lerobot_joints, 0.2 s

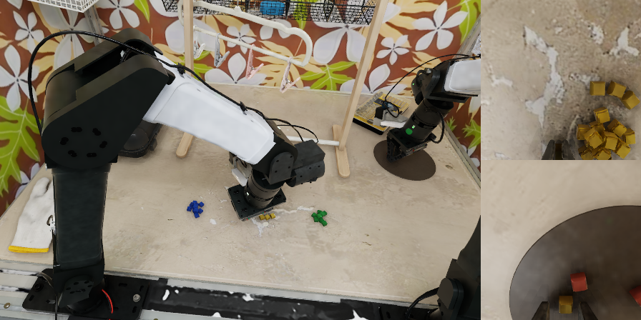R joints -6 120 88 -51 -4 -38, 418 -339 18, 11 6 -99, 52 -85 0, 23. L joints -61 109 68 -47 -19 -92, 210 36 16, 30 14 -95, 50 -86 3, 7. Camera -162 38 539, 70 4 -71, 9 -100 3
{"right_j1.pos": -6.3, "right_j2.pos": 120.2, "right_j3.pos": 87.7, "right_j4.pos": -50.8, "right_j5.pos": -4.3, "right_j6.pos": -37.6, "right_grip.pos": 25, "left_j1.pos": -61.3, "left_j2.pos": 109.0, "left_j3.pos": 68.1, "left_j4.pos": -47.3, "left_j5.pos": -19.2, "left_j6.pos": -91.6, "left_grip.pos": 7}

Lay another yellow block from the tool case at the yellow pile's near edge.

{"right_j1.pos": -6.3, "right_j2.pos": 120.2, "right_j3.pos": 87.7, "right_j4.pos": -50.8, "right_j5.pos": -4.3, "right_j6.pos": -37.8, "right_grip.pos": 1, "left_j1.pos": -61.4, "left_j2.pos": 109.4, "left_j3.pos": 68.7, "left_j4.pos": -48.0, "left_j5.pos": -19.0, "left_j6.pos": -91.6, "left_grip.pos": 24}
